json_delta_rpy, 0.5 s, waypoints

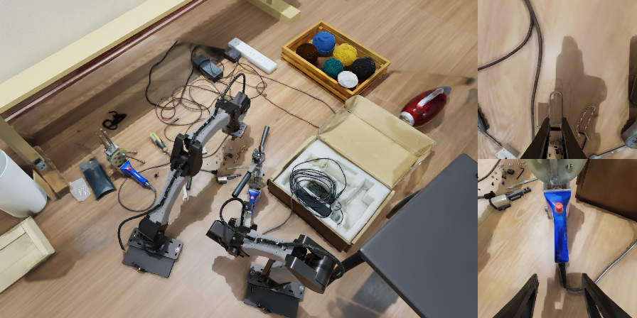R 153 -70 69, 70 3 -71, 2 -100 -3, 54. L 530 86 52, 23 0 -97, -17 -98 -4, 17. Camera -264 -190 1260, 48 16 -86, 29 -96 -1

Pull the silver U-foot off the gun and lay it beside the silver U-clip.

{"right": {"position": {"x": 0.0, "y": -0.1, "z": -0.1}, "grip": 0.59}, "left": {"position": {"x": -2.1, "y": -2.5, "z": -27.1}, "rotation": {"roll": -1.5, "pitch": 2.5, "yaw": 0.0}, "grip": 0.00}}
